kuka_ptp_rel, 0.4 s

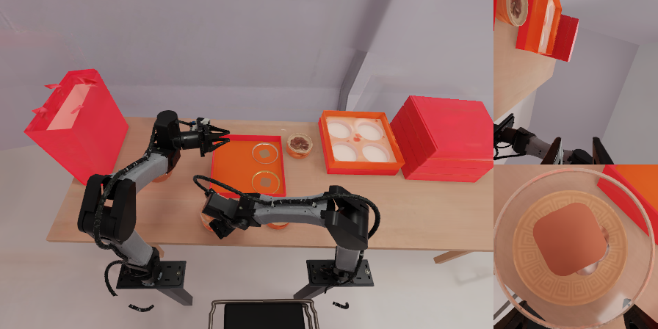R joints 73 106 74 -38 13 27, 160 73 70, 32 26 -91, 68 -73 3, 80. L joints -13 93 58 26 65 -98, 364 69 269, 20 -98 -6, 28 -1 96, 27. Camera -177 27 909, 56 -3 -83, -1 -100 3

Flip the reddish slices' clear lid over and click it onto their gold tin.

R: PTP_REL {A1 0.57, A2 0.03, A3 -1.00, A4 1.28, A5 0.55, A6 0.03}
R: GRIP(74.6)
L: GRIP(28.2)
